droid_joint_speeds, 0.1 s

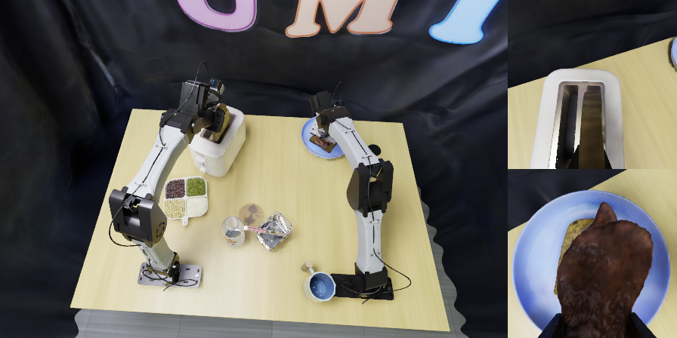R joints 17 135 122 -58 22 42, 532 -211 109, 42 -26 -87, -48 -88 3, 50. L joints -13 100 98 -43 4 4, 466 186 268, 66 -23 -71, -33 -95 0, 11. Camera -100 44 1002, 46 1 -89, 6 -100 1

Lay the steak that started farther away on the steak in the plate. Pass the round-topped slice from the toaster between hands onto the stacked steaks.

[-0.07, 0.20, -0.10, 0.22, -0.04, -0.05, 0.52, -0.03, -0.03, -0.06, 0.10, -0.01, -0.03, 0.92]
